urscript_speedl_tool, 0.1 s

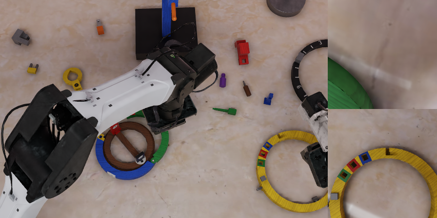R 280 714 209, -18 91 38, 90 0 43, 24. L 11 829 311, -1 100 0, 92 1 40, 0. Camera 845, 0 92 39, 100 0 0

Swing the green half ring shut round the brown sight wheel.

speedl(in_tool([0.000, 0.000, 0.000, 0.00, 0.00, 0.00]), a=5) # right
rq_move(193) # right
speedl(in_tool([0.005, -0.006, 0.002, 0.05, -0.02, -0.12]), a=5) # left
rq_move(255) # left
